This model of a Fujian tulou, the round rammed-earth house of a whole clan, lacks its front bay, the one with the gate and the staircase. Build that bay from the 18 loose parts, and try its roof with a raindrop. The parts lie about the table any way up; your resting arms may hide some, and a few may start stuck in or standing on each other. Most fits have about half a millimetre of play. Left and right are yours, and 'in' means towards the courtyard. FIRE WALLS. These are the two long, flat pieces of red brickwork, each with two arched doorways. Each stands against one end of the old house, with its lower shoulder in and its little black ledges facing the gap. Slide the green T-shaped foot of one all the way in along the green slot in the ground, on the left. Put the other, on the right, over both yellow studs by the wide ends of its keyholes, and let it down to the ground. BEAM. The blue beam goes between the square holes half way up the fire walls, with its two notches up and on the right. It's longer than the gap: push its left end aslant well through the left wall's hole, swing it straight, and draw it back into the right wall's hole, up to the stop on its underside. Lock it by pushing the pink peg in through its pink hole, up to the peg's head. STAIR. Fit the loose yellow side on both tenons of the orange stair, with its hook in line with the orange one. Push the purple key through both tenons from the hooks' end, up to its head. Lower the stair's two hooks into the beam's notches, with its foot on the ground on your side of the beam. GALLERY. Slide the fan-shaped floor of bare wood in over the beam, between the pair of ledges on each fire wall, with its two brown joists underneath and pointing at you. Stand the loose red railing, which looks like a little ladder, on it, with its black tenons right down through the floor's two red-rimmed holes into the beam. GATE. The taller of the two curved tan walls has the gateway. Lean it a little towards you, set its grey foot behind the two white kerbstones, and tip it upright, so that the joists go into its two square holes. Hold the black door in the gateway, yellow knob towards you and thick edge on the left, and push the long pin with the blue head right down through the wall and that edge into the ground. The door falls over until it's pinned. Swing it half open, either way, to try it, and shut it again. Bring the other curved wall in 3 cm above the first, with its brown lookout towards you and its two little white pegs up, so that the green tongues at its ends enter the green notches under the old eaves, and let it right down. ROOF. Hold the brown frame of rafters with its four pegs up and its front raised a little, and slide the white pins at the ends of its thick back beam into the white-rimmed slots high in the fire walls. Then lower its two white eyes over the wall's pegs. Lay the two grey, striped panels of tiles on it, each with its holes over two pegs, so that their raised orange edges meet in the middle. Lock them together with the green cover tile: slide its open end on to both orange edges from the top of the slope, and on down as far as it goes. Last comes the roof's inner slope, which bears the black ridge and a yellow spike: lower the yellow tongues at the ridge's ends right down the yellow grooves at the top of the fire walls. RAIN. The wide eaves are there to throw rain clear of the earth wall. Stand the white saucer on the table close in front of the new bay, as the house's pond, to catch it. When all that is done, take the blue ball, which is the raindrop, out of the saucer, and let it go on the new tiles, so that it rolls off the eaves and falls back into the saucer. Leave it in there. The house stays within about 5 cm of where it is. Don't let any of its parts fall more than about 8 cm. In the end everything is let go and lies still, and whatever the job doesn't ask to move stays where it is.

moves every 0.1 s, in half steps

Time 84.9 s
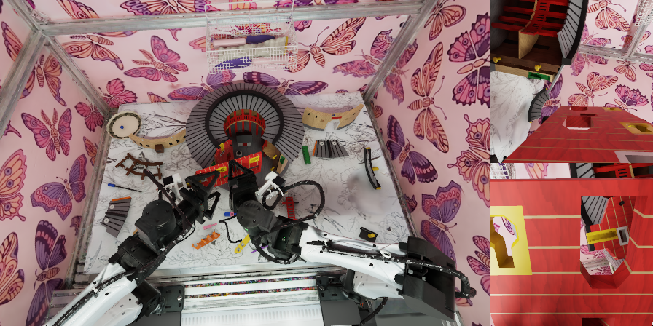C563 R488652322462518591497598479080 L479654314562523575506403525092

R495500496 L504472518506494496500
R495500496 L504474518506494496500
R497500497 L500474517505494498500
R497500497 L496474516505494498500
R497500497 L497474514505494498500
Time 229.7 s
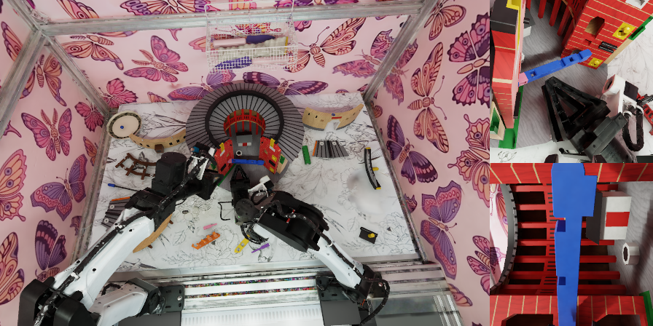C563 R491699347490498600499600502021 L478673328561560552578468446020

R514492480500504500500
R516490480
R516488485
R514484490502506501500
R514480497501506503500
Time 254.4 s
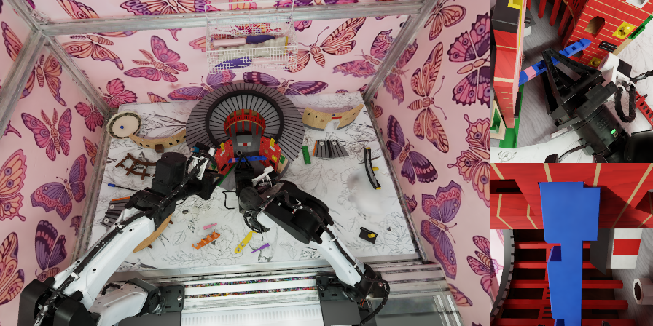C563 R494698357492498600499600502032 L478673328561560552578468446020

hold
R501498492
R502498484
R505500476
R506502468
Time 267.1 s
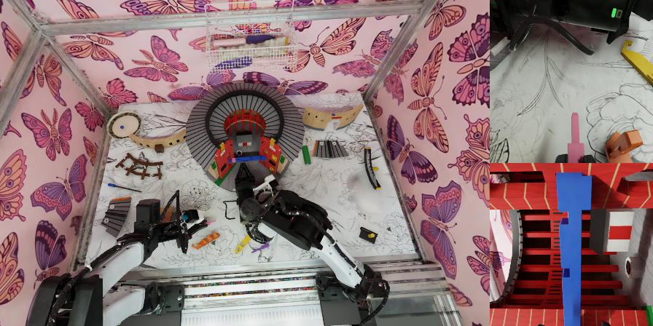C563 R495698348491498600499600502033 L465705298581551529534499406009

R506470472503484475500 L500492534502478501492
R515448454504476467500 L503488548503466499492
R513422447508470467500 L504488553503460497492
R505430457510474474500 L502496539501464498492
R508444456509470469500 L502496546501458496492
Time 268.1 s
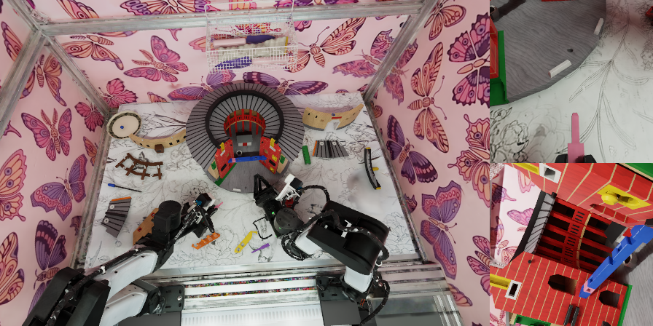C563 R508685332461504592541590514033 L472703311563552557568499427009

R500500483517456455500 L498494563503442499492
R496502482518454458500 L499484570505440498492
R496500482521452461500 L502480574508438496492
R497500480523450462500 L500480573508436496492
R498502476524450464500 L499486570507434498492
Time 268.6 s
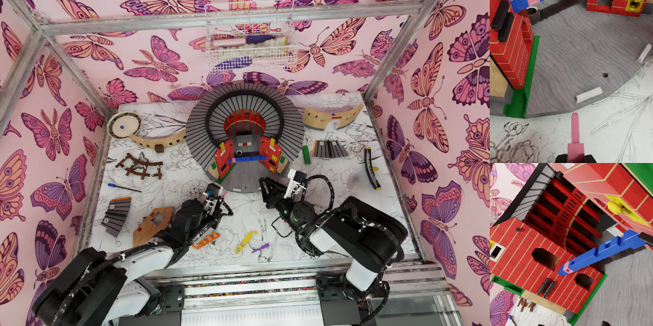C563 R513689331441511580559574533033 L478702321541553574588499452009

R500498472525450467500 L499486570506434500492
R504496472523456472500 L499490566504434501492
R510494474522462476500 L496496561501434503492
R512492474520468482500 L495502554500436504492
R511492476519470484500 L493506548499438504492
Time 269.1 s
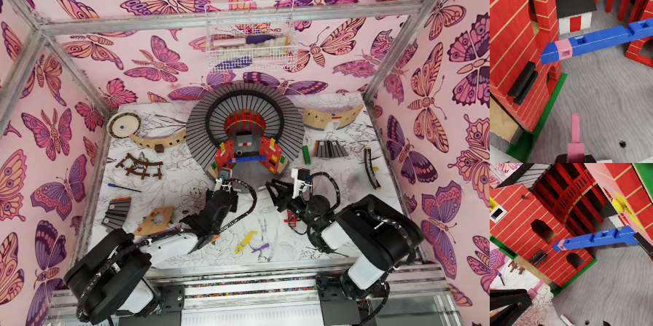C563 R517691328431514571562561549033 L484698332519551584598498479009

R501490479514476490500 L493508542500448504492
R496488483512482496500 L492508533500458504492
R490486488509488499500 L491510524500468506492
R493486491508492501500 L489510517500474506492
R494486493506494502500 L490510515500478506492
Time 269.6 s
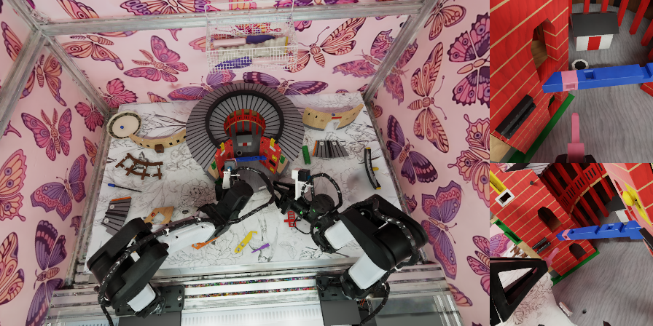C563 R518691327426515566561557555033 L487696338503551586600497498009

R495486496506496502500 L491512514500482506492
R497486497506496502500 L493512514500484506492
R496486499505498504500 L495512513500484506492
R498488499 L497510514502484505492
R500490500 L496512511502486505492
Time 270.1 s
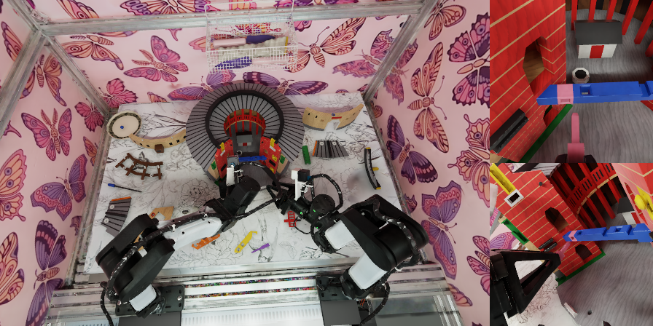C563 R517690326425513565559556557033 L489696341498551586600497505009

R501494503 L489514507502488507492
L486514503500490506492
L487512501500492506492
L489512502502494507492
L490512505502494507492
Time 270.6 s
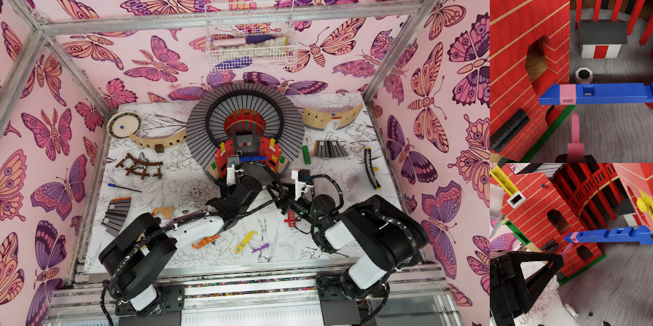C563 R517690326425513565559556558033 L488696341495551586600498507009

L492510504502494505492
L495504502
hold
L501496503
L501496503
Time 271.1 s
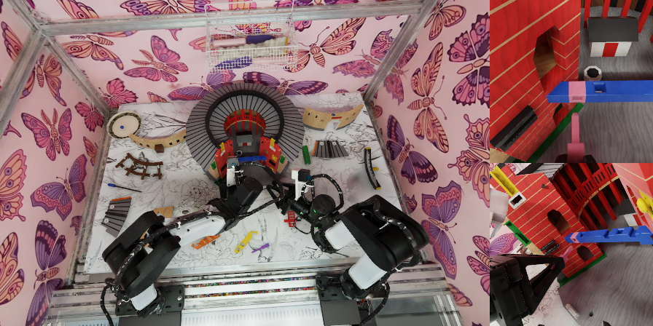C563 R517690326425513565559556558033 L487698341491550586600500510009

L504498501
L502498501
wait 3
L500500504
L499498508
L498498510
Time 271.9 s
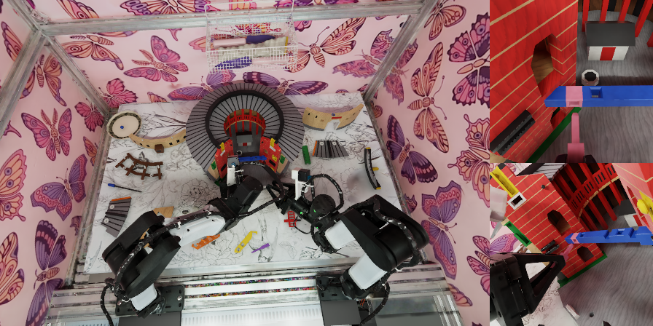C563 R517689326425512565559556558033 L488697342492550586600499510009

L496500509
L498504506
L496506505
L495506507
L495506507
L496506509
L496506511
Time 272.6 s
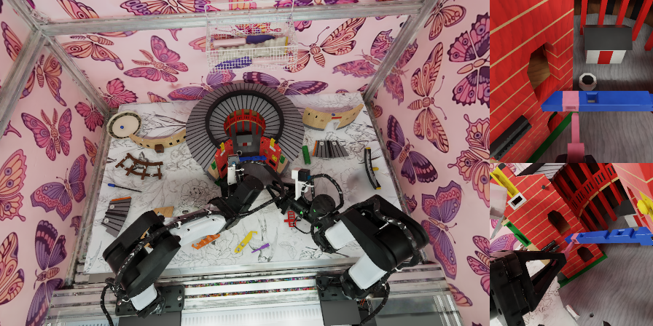C563 R517689326425512565559556558033 L488696342492549587600499510009

L494506515
L494506515
L494506517
L496508516
L495508513
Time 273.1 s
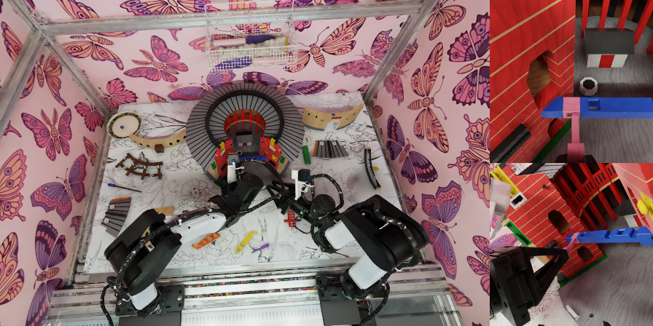C563 R517689326425512565559556558033 L488696344492549587599499510009

L495506513
L495506513
L495506513
L495506513
L495506513
L496506511
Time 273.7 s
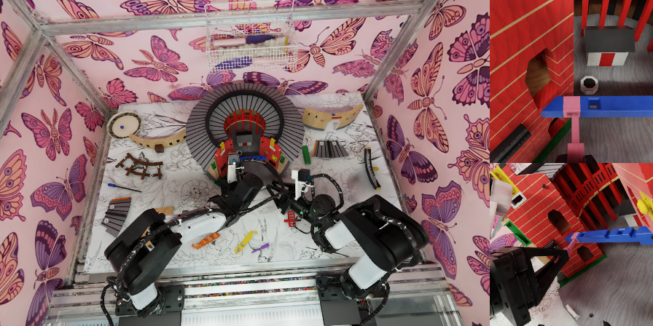C563 R517689326425512565559556558033 L487697344491550586600500510009

L496504511
L503500503
L507500494
L505500493
L502500494
L500500496
L500500496
L500500496
L500500496
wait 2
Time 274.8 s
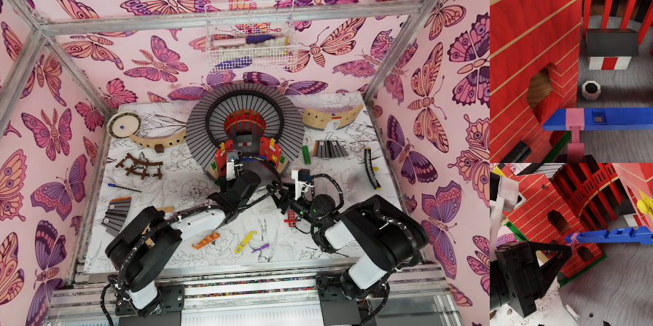C563 R517690326425512565559556558033 L487697346492550586600499509009

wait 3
L500500496
L502500494
L502500494
L503498497
L500500504
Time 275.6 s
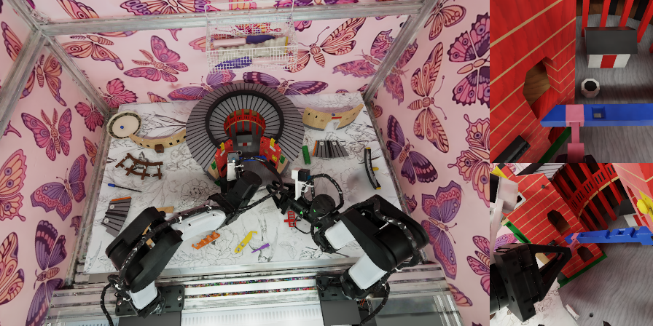C563 R517690326425512565559556558033 L487697345492550586600500509009

L498500512
L498500516
L498498523
L500498523
L501500526
L498496527
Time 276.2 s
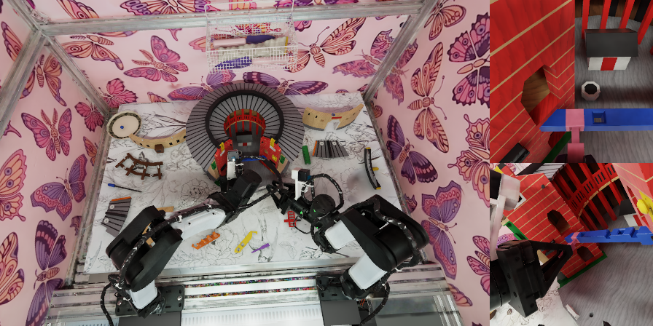C563 R517690326425512565559556558033 L487697347492550586600500509009

L498492527504498495492
L497488525504498495492
L497486525507496494492
L500486523507496494492
L500486523507496494492
L500488523507496494492
L500488523507496494492
L501490520504498495492
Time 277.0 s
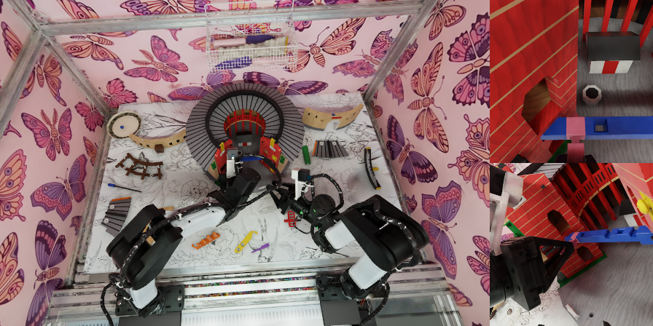C563 R517690326425512565559556558033 L487697348492550586600500509009

L504496512503500497492
L507498503501502498492
L506500500
L507502498500502500492
L507502498
L507502498
L507502498
L507502498
L504502500
L504502500
hold
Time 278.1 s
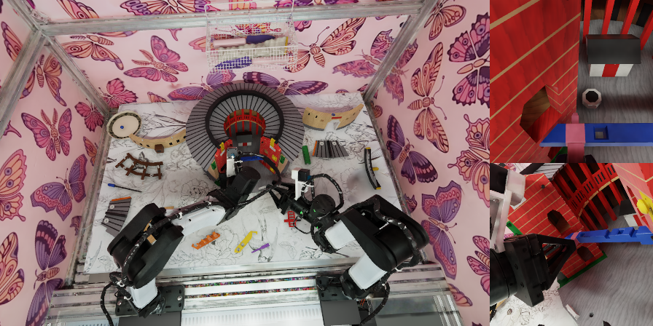C563 R517690326425512565559556558033 L487697349492550586600499510009

hold
L503502499498502499514
L503502499498502499510
L503502499498502499508
hold
L499504497
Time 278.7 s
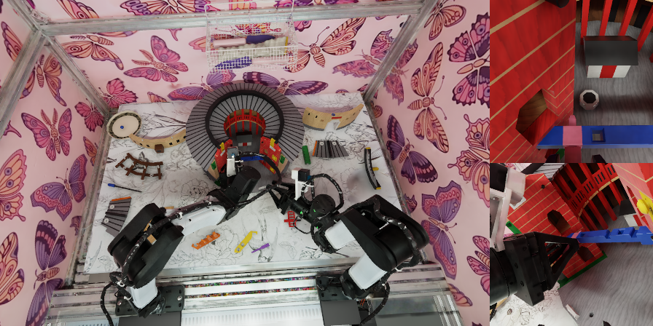C563 R517690326425512565559556558033 L487697349493550586600499509019

L499504497
L499504497
L496504499
L495498490
L494492483499498502500
L495488473
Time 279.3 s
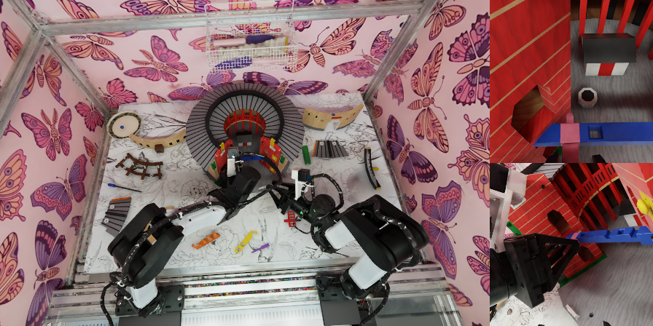C563 R517690326425512565559556558033 L488697348494551586600499508019

L496482466
L490478469
L491468462
L492462454
L491468460
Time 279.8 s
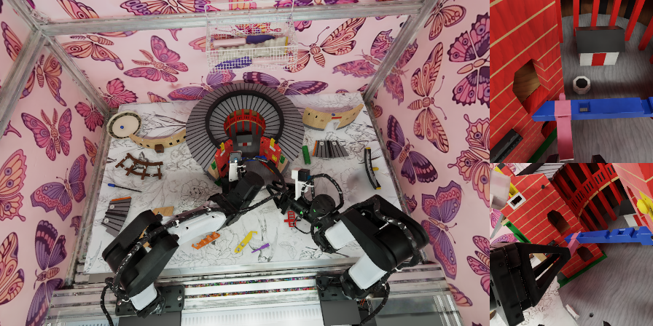C563 R517690326425512565559556558033 L490694343495551586600500506019

L486478474503494499500
L479490488502494501500
L476496491502494501500
L478492492502494501500
L481488493503494499500
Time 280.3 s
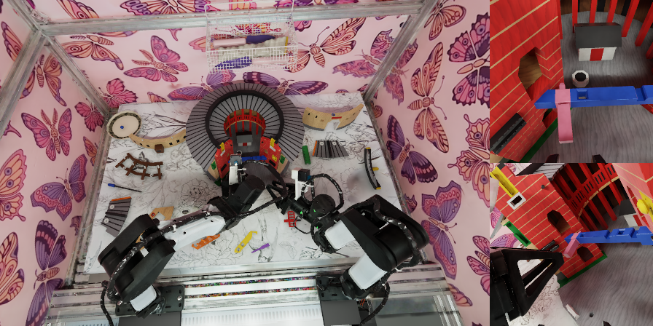C563 R517690326425512565559556558033 L490694341495551586600500506019

L486486497503494499500
L490490498
L492498499
L494504498
L498504499
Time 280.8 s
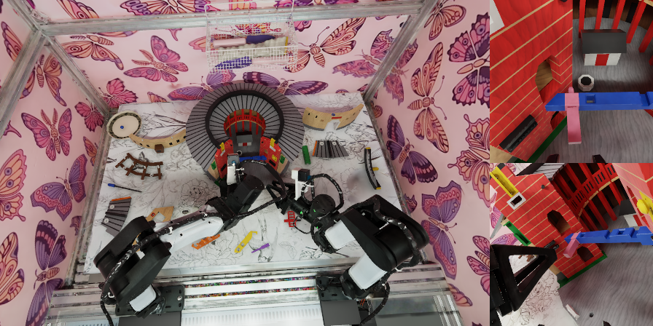C563 R517690326425512565559556558033 L488692340493550586600499509019

hold
hold
hold
R490514488500490489500 L481492482495502502500
R481528478500478478500 L461484466487502506500
R473530471502472473500 L445472452483504504500
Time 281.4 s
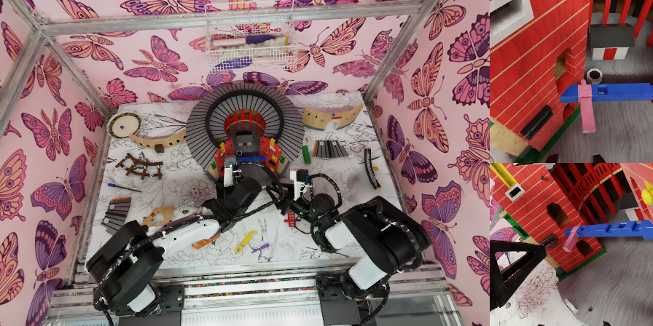C563 R516691325423516562559554559033 L485690337492552585600501508019

R470528467503468469500 L442464449482504504500
R471528468504470472500 L444474449482504504500
R470526465505468470500 L442484449479506505500
R471528463505466470500 L439490447476506506500
R471524463504466472500 L438492449476506506500
